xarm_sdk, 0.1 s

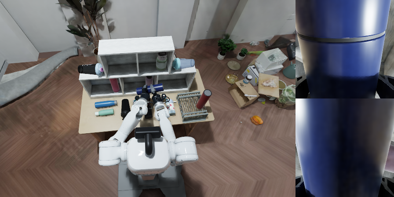R 557 -50 236, 97 26 3, 9 -24 -97, 63. L 554 -21 222, 90 -28 -32, 39 22 89, 65. Camera -185 7 1361, 50 -2 -87, -3 -100 0
right.set_servo_cartesian([557.3, -50.1, 236.4, -88.2, -14.7, -75.6])
right.set_gripper_position(684)
left.set_servo_cartesian([553.8, -21.2, 222.3, 110.0, 18.1, 79.5])
left.set_gripper_position(700)

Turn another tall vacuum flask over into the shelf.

right.set_servo_cartesian([557.4, -50.1, 236.8, -88.0, -14.7, -75.6])
right.set_gripper_position(240)
left.set_servo_cartesian([555.4, -21.2, 221.7, 110.1, 18.2, 79.6])
left.set_gripper_position(259)
